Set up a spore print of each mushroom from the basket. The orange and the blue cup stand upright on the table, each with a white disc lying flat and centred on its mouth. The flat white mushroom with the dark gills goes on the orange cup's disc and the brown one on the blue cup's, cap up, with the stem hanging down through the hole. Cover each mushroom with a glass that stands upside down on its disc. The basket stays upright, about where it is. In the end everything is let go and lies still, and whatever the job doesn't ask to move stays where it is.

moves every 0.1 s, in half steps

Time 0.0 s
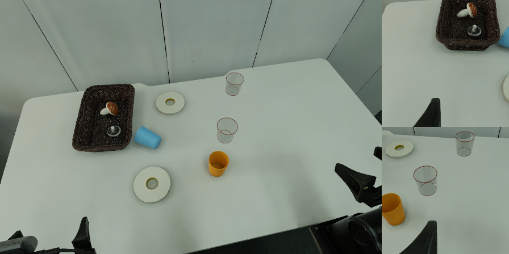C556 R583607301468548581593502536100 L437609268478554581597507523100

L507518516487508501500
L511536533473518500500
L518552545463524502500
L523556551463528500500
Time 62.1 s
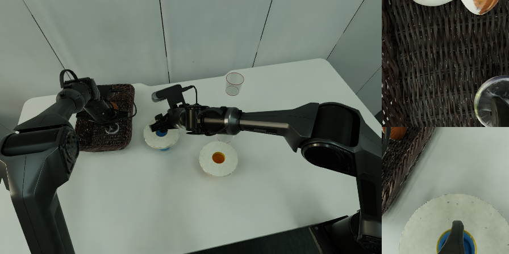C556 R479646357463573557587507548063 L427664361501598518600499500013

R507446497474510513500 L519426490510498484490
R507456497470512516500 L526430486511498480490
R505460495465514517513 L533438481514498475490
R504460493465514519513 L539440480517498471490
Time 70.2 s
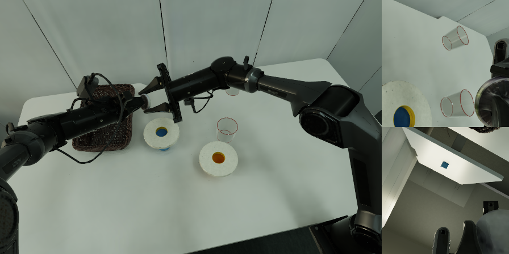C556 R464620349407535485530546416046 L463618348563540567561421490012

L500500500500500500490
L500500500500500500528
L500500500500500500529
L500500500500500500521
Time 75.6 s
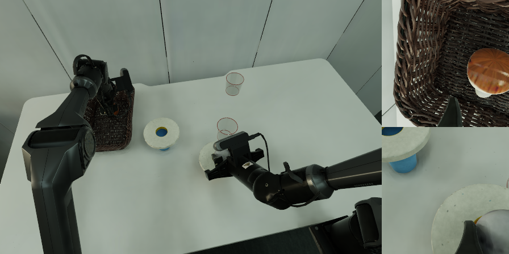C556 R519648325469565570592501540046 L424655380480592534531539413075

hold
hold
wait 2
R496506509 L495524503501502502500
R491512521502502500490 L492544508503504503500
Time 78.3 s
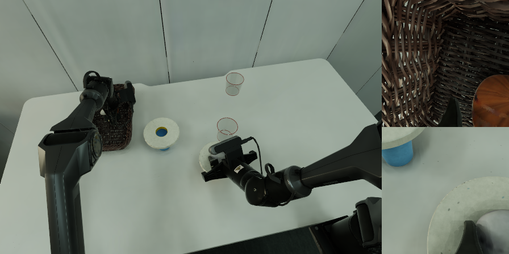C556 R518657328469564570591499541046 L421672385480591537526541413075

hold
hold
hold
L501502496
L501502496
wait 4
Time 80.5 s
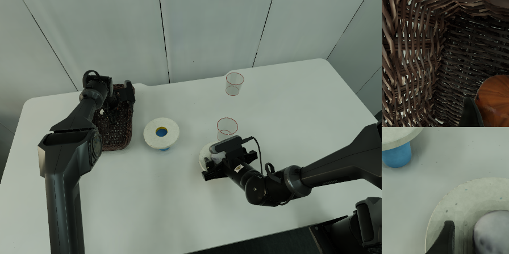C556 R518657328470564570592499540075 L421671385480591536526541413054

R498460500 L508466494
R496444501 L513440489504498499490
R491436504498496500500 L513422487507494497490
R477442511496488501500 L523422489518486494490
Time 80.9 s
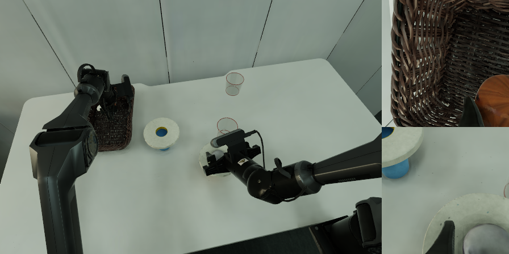C556 R519650330471564571592498539075 L422662384480590538529543414054

R467448517493480503500 L533428491525478489490
R456462529493472503500 L540446495532474485490
R450472538494466501500 L543458502537474482490
R453486542496460499524 L548466499540476479490
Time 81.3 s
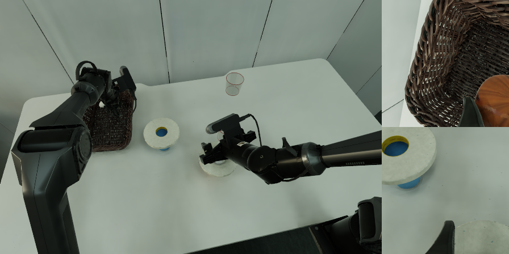C556 R514645336464567565587499549080 L427653382481585549545552427054

R457492545497456497524 L552468496541478475490
R467502544497454495513 L558466489540482470490
R476508542496454491500 L563466484539484466490
R491512539494454488500 L569466477535488463490
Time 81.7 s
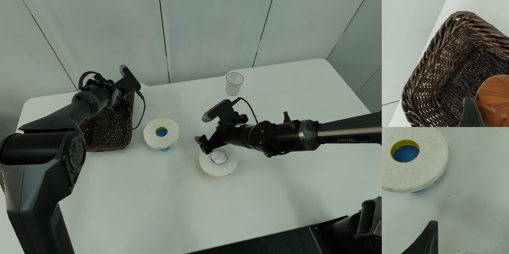C556 R511646344453569555575498566098 L435649379487577563561556444054

R501514539494454488500 L574466472534490461490
R515516534494456488500 L576468464530494458490
R521516532493458486500 L579470461527496455490
R531518526493460486500 L578472455523498454490
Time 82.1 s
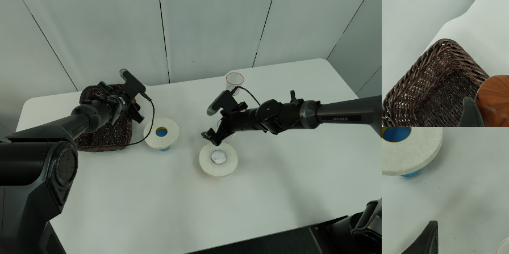C556 R515650352449575543560495580098 L446645373498568573575549456054

R538518521491462486500 L579472451522498452490
R544518514491466486500 L576474446517500453490
R547516511491468486500 L577474444515504454490
R542514506491472488500 L575476442511504453490
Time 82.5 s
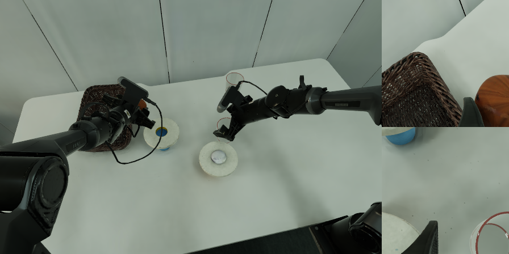C556 R524653356450581531547495588098 L456642364512561579587532462054

R536512502492476490500 L574478437511506453490
R529508499492480492500 L570480438508506457490
R523504497493482494500 L563480441505506460490
R513500497495486497500 L546484459504506472490
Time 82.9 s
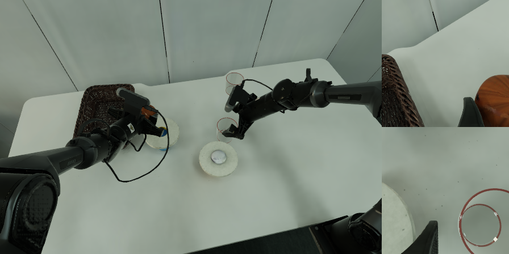C556 R530655357452584524539496592098 L465639355525554580592514462054

R511500496497488497500 L539490464504506476490
R513500497497490497500 L537494465503506478490
R509500496497490497500 L531496472502506484490
R507498496496490499500 L528500476501506486490
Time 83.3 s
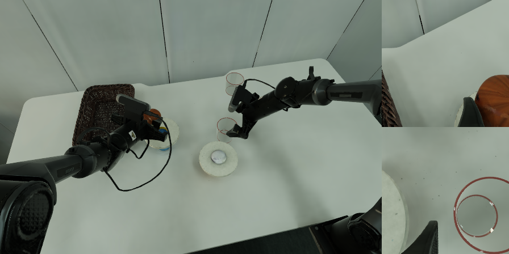C556 R533656357453585522537497593098 L468639351530551580592506462054

R503498495496490499500 L526506477501506486490
R501496494496492499500 L523506479501506488490
R501496494498492500500 L520510484502504492490
R503496495496494499500 L517514490501504494490
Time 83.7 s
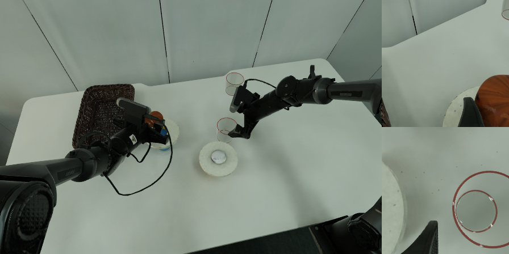C556 R534657357453586520535497594098 L470639349533549580592502461054

R505496495496494499500 L514518491
R505498495496492499500 L510520492
R505498495496492499500 L510522492
R505498495496492499500 L508522494
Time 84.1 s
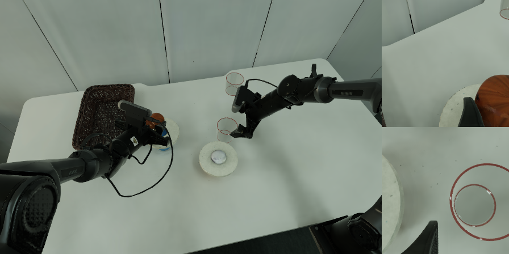C556 R536657357454587519534498594098 L471641349534549580592501460054

R501496494496494501500 L508516494
R499496496498494501500 L508510494
R497494495 L508508494
R495494495 L508508494
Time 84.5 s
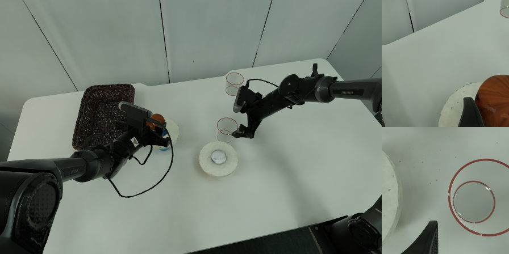C556 R536657357454587518533498594098 L471642349534549580592501460054

R495494495 L508508494
R493494494 L508508494
R495494495 L508506494
R497496497 L505502495
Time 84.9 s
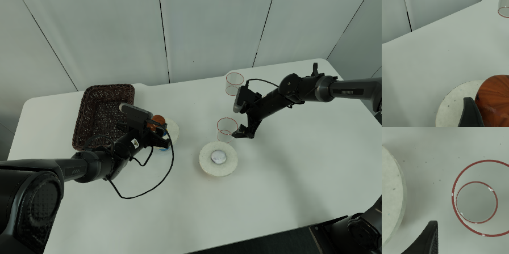C556 R536657357453587516531499595098 L472643348535548580592500460054

R496496499
R498496500
hold
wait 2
R487516503 L505516514
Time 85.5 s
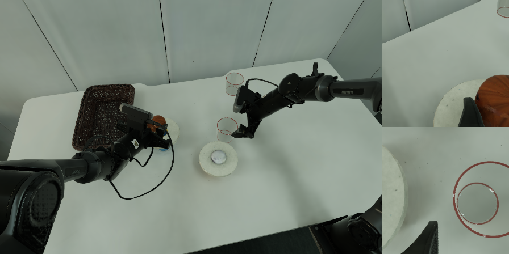C556 R536657357453587516531499595098 L472643348535549580591500460054

R474534504 L510530527
R478532507 L510524527
R478532507 L505520524
R479530510 L502522517
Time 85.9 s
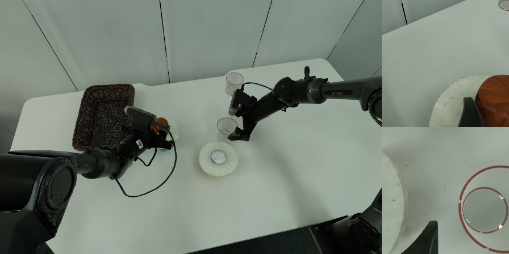C556 R533661357453587514531501595098 L473649350535550579591499459054

R483524510 L501516513
R486524509 L501516513
R486522509 L502514511
R488520507 L500512510
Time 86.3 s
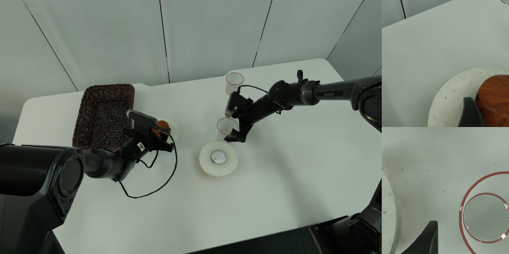C556 R531665357453587515531501595098 L473653350535550579591499459054

R488518507 L500508510
R490516508 L500506508
R490516508 L500506510
R490516506 L500506508
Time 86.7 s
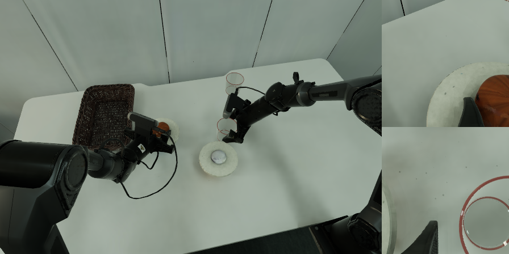C556 R530667358452587515531501595098 L473656350536550579591499459054

R490516506 L500506508
R490516506 L500506508
R493512504 L500502508
R495510505 L498502508
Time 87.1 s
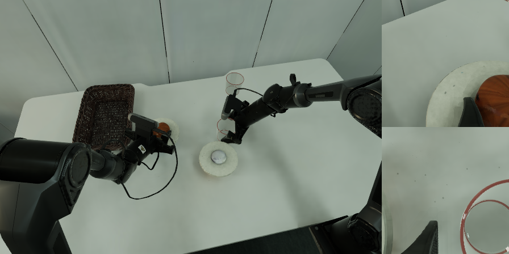C556 R529669358452587515531501595098 L474657351536548580591500459054

R495506503 L499502506
R497506503 L499502506
R497504503 L499502506
R497504503 L497502505
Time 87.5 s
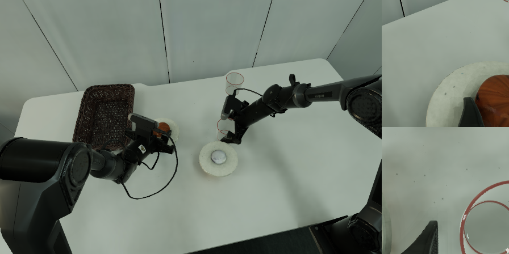C556 R528669358453587515531500595098 L474657351536548580591500459054

R497504503 L497502503
hold
hold
hold
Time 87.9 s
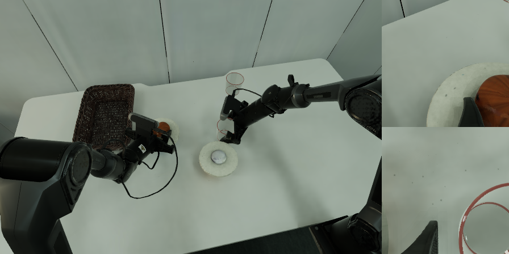C556 R528669359453587516531500595098 L474657351536548580591500459054

hold
R500500500500498500460 L498500501500500502523
R500500498500498500460 L498500501500500502523
R500500498500500500472 L498500500500500502516
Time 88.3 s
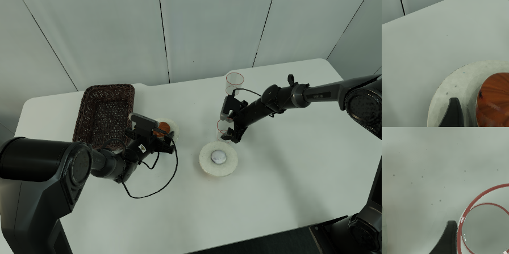C556 R528669359453587516531499595071 L473657351535549580591500459074

R500502498498500500487
R500500498498500500487 L502496500
R500500498498500500487
hold
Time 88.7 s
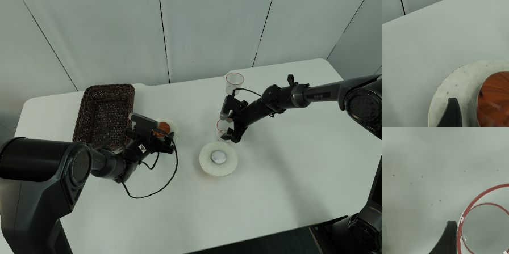C556 R528669359453587516531499595071 L473657351535549580591501459076

R502482500498502501490 L501474502
R501464502496504501490 L501450502
R500438502488512507490 L506428501499498494500
R498418501481520512490 L510420500498498489500
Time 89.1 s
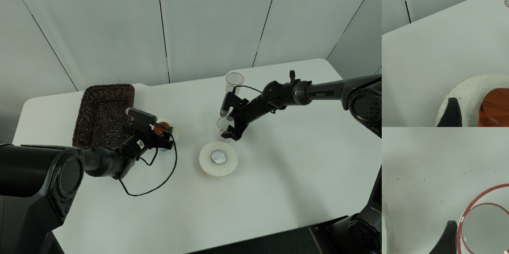C556 R528665359453587514534503594071 L473650352534549581592500461076

R496418501472526516490 L521426499497496477500
R498426500467530519490 L529434499495496468500
R500436498465530519490 L535448500493494461500
R499440498465530519490 L537460500494494457500
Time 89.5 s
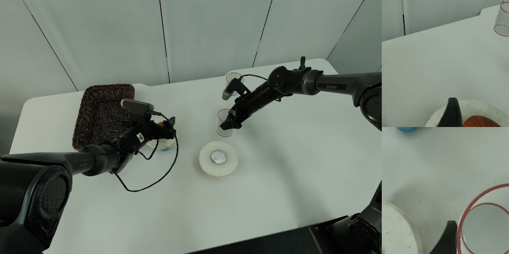C556 R527655359447585507547522586071 L476641353538545581592483466076

R494440499464532520490 L537468500492494457516
R494440499464532520490 L537470500492494455516
R494440499464532522490 L541466501494496455508
R494442499464532522490 L541466499494498455500
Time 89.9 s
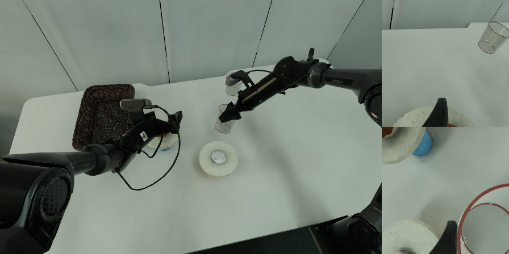C556 R526648359440580501558542570071 L480637353543540581588460473091

R492442500464532522490 L541466499494498455500
R492442500464532522490 L541468499492498455500
R492444500464532522490 L542470497490500455500
R494444501464532522490 L542470497490500455500
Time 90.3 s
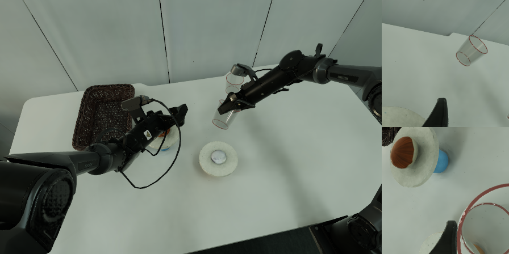C556 R525641359433574497564560549071 L485633353548533581576439479091

R494446501464532522490 L540472495488502454500
R494446501466530523490 L541474493488502454500
R494448501466530523490 L541476493488504456500
R492450500466530523490 L541476491488504456500
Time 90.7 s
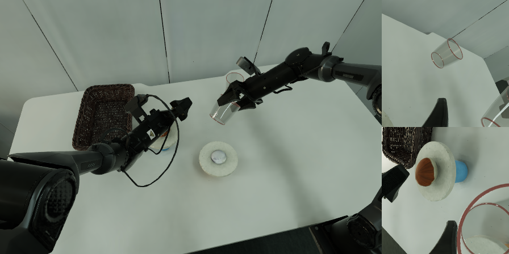C556 R524636360425566497564573525071 L490629353554526580559421486091

R492452498464532522490 L539476491486504456500
R495456497464532522490 L539474491486506456500
R495460495462532522490 L539474491483506457500
R495462495462530522490 L540474489483508457500
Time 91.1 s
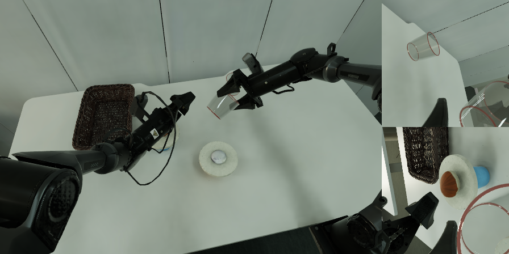C556 R522631361419558499558581499071 L494626352559519579539408494091

R495462497464530522490 L540476489483508457500
R495462497464530522490 L538476486483508457500
R497464497464530524490 L536478488486508462500
R497466497464532522490 L532480487487508468500
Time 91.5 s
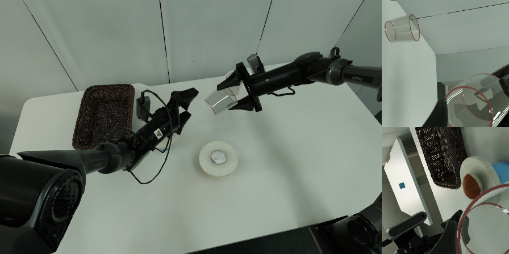C556 R521627360413550503548584474071 L499622351563513576518402502091

R498470500466530523490 L527484490489508475500
R498470501466530521490 L523486491490508479500
R497474503466530521490 L521488490494508482500
R495474503466532521490 L521488490494508482500
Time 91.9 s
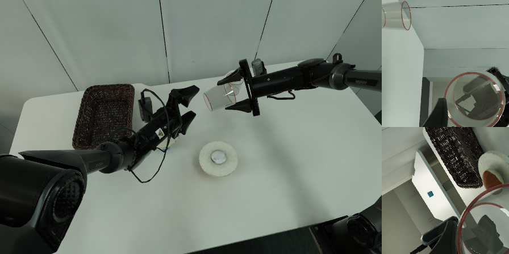C556 R520624360410542508534581452071 L500620351565510575506400508091

R495476503466532521490 L521490489493508484500
R497476503466534521490 L523488489493508484500
R498480501476524515490 L518492492496506489500
R498484500488512509490 L516494493499506494500
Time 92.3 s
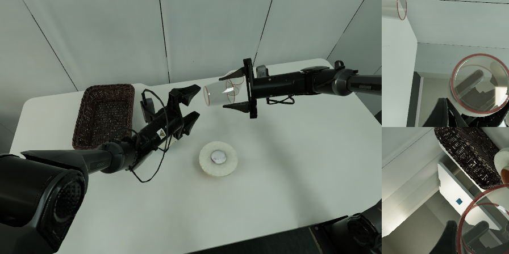C556 R520622361409537516518574435071 L502619350567508574499401511091

R498488500497504505490 L512496494501506496500
R499490498 L512498494
R499490498 L510498494
R499490498 L510498494
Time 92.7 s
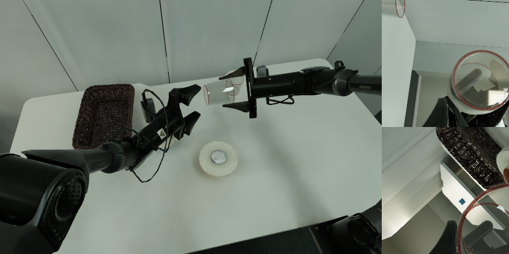C556 R520622362408536517517573434071 L502619350567507573498401511091

R499490496 L507498496
R499494496 L507498497
R500496498 L505500497
hold
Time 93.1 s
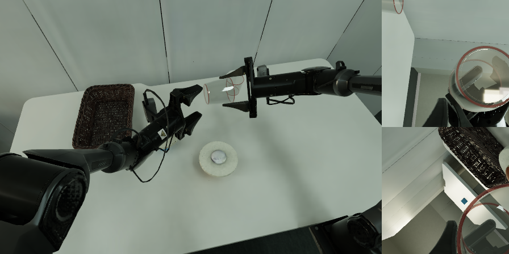C556 R520621361408536517516573434071 L503619349569506572498401511091

hold
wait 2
L515506514
L529510527500500498500
L525508526
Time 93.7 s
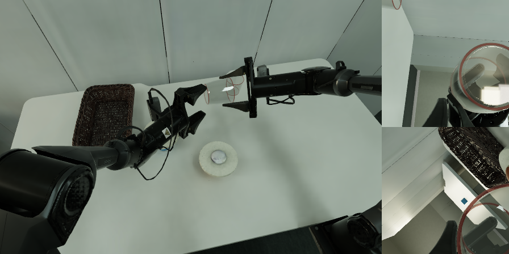C556 R520621361408536517516574434071 L507620351570505571497401510091

L518508529
L516506530
L511504525
L509506523
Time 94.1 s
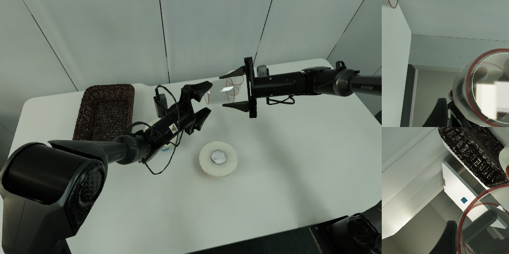C556 R520621361408535517516574434071 L510620354570505571497401510091

L507504522
L508504520
L506504520
L504504517
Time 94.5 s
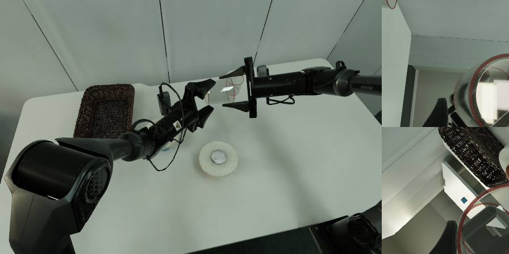C556 R520621361408535517516574434071 L513620357570505571497401510091

L502504517
L502504517
L502504517498496500500
L504504517
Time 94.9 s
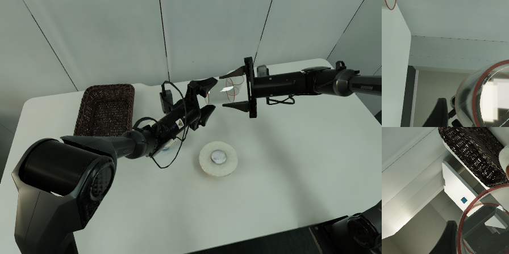C556 R520621361408535517516574434071 L514621358570505571497400509091

L501502513
L498502510
L494502507
L494502507
L494502507
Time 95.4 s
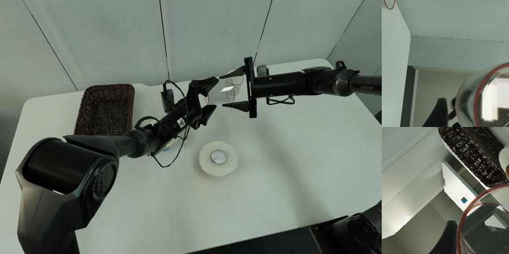C556 R520621361408535517516574434071 L515621359570504571497400509091

L494502507
L495502505
L497500503
hold
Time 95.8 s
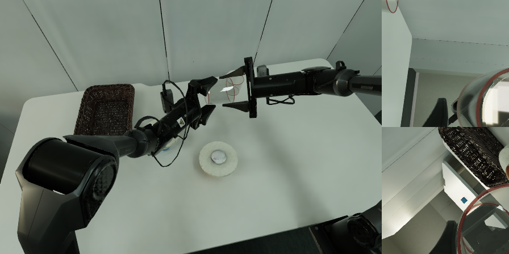C556 R520621361408535517516574434071 L514621360569505572497401510091

hold
hold
L500500500500500500460
L500500500500500500460
